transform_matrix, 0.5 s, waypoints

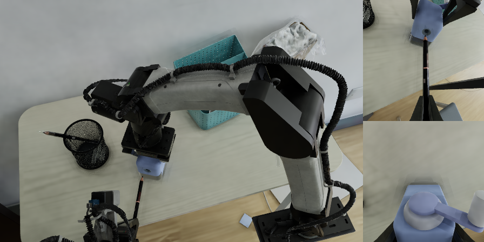R 220 -12 61, 0 -1 -100, -44 -90 1, 57. L 71 54 68, 63 -48 -61, -32 -88 36, 7. Camera -119 1 739, 52 -13 -85, -23 -97 1
right matrix: 0.898 -0.439 0.003 0.220 -0.439 -0.898 -0.008 -0.012 0.006 0.006 -1.000 0.061; gripper: 0.057
left matrix: 0.709 -0.323 0.627 0.071 0.026 -0.876 -0.481 0.054 0.705 0.357 -0.613 0.068; gripper: 0.007

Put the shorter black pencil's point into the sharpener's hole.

right matrix: 0.898 -0.439 0.003 0.220 -0.439 -0.898 -0.008 -0.012 0.006 0.006 -1.000 0.071; gripper: 0.050
left gripper: 0.000
